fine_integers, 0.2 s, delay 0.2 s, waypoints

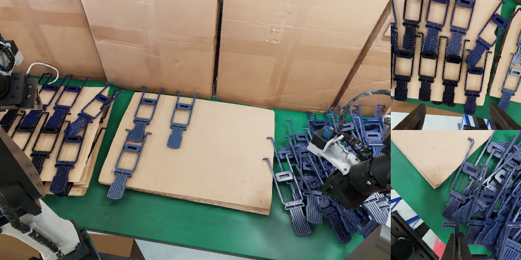R 208 -260 149, 17 32 -93, 73 -68 -10, 4. L 261 422 230, 32 7 -94, 23 -97 1, 76. Camera -111 -32 728, 59 10 -80, 16 -99 0
20792,-26014,14939,-26489,-11194,-4256,446,26139,42155,22960,-30486,-3560,-5200,7619

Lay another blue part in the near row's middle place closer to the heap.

21489,-25055,14689,-26507,-11201,-4229,0,26155,42135,22929,-30463,-3548,-5043,7644
